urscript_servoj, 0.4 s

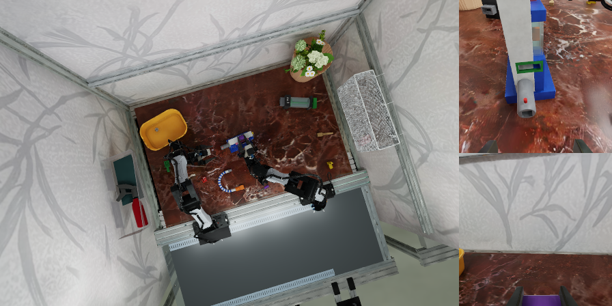R joints 53 123 56 74 46 -2, 401 24 174, 99 12 8, 13 -99 -5, 28. L joints 6 129 83 -60 70 108, 378 188 77, 1 -94 -34, -100 0 -1, 58. Camera 285 116 1378, 5 -1 -100, -27 -96 0
servoj([0.9225, 2.1407, 0.9756, 1.2944, 0.7944, -0.0419]) # right
rq_move(178) # right
servoj([0.1075, 2.2506, 1.4479, -1.0504, 1.2158, 1.8778]) # left
rq_move(98) # left

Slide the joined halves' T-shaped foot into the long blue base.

servoj([0.9756, 2.0864, 0.9072, 1.3312, 0.9569, -0.0935]) # right
rq_move(210) # right
servoj([0.1134, 2.2324, 1.4342, -1.0571, 1.1695, 1.8600]) # left
rq_move(97) # left
